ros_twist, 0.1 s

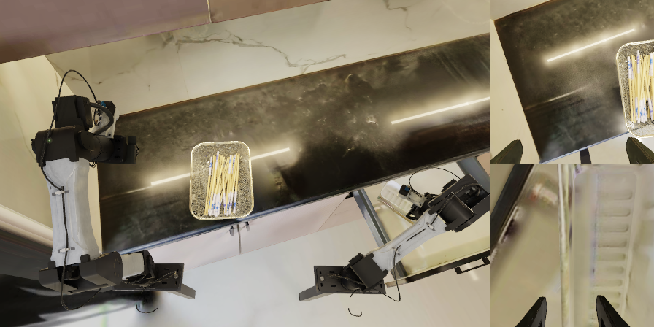R 265 -635 -119, 11 18 -98, 78 -63 -2, 45. L 278 349 313, 46 -3 -89, -3 -100 1, 92. Camera -110 11 996, 46 1 -89, 1 -100 0

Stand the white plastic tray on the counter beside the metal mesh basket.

right_twist: {linear: {x: 0.003, y: 0.001, z: -0.089}, angular: {x: 0.00, y: 0.00, z: 0.00}}
right_gripper: {position: 0.041}
left_twist: {linear: {x: 0.000, y: 0.000, z: 0.000}, angular: {x: 0.00, y: 0.00, z: 0.00}}
left_gripper: {position: 0.092}
